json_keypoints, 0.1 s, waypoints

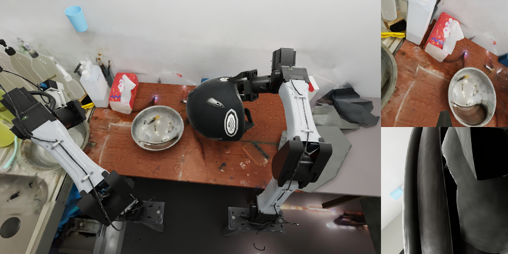R 403 -98 295, 27 83 -49, -69 -18 -70, 51. L 259 397 302, 73 -5 -69, 30 -88 38, 0. Camera -112 14 890, 49 3 -87, 7 -100 0
{"right": {"points": [370.4, -197.8, 353.3, 427.8, -91.5, 320.1, 378.6, -104.7, 269.9]}, "left": {"points": [172.0, 403.3, 384.3, 262.1, 388.7, 305.7, 256.2, 406.3, 298.2]}}

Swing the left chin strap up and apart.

{"right": {"points": [351.6, -176.7, 392.8, 393.9, -68.3, 358.3, 374.4, -76.6, 327.9]}, "left": {"points": [173.7, 405.7, 390.7, 264.1, 390.4, 312.7, 258.4, 408.0, 305.1]}}
